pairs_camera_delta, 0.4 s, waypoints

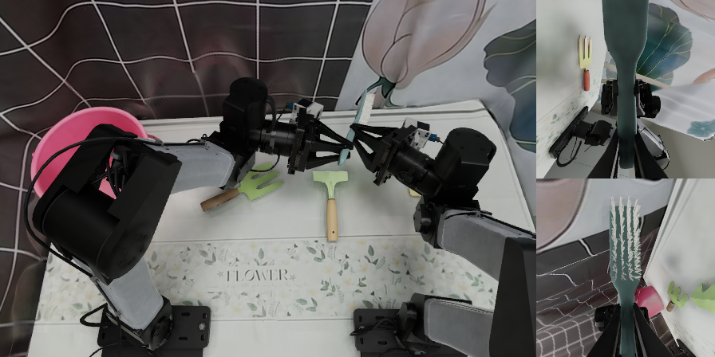R 159 -83 637, -70 -56 45, -10 70 71, 16. L 130 -49 600, 99 17 -2, 10 -68 -73, 18. Camera 700, -4 -40 -92

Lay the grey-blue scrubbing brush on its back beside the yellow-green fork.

R: position x=+0 y=+0 z=-1 rotation rx=+0.7 ry=-0.1 rz=+0.0 grip=-16 | L: position x=-3 y=+0 z=+0 rotation rx=-0.4 ry=-0.4 rz=+0.1 grip=+26
